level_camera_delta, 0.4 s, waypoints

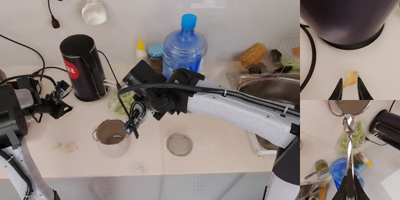R -9 507 413, -20 77 61, -73 -53 43, 10. L -365 711 548, 39 75 53, 80 1 -60, 24. Camera 725, 0 77 64, 100 0 0

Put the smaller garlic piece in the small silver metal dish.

R477481497508492503493 L502503498498500500494
